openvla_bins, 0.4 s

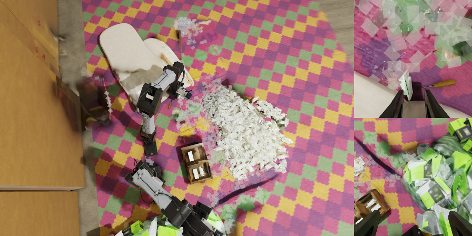R 105 437 885, 43 48 76, -46 85 -28, 92. L 3 -141 1337, 18 44 88, -56 78 -28, 31. Camera 1292, 0 -32 -95

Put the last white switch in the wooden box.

128 128 128 128 128 128 255 126 121 134 128 127 125 80
